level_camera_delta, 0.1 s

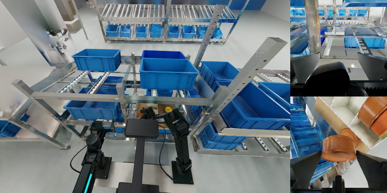R -11 865 509, -38 74 55, 36 67 -65, 72. L -267 692 371, 8 9 99, -100 1 8, 84. Camera 951, 0 76 65, 100 0 0

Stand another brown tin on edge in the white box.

R510484501516491485474
